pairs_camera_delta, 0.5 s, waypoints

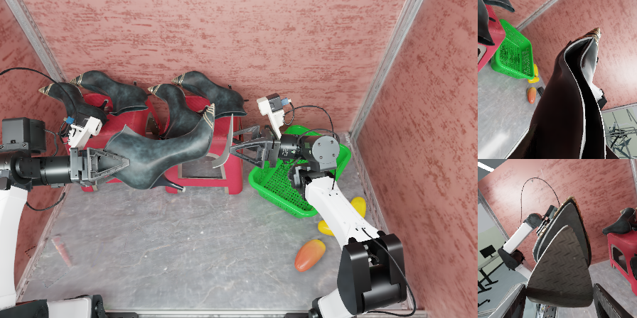R -11 -35 614, -99 -5 -15, -11 -44 89, 65. L -242 13 589, 95 -7 31, 29 -21 -93, 46. Camera 891, 1 -63 -78

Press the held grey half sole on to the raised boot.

R: position x=-26 y=-10 z=-4 rotation rx=-1.1 ry=+0.1 rz=-0.4 grip=-5 | L: grip=-45
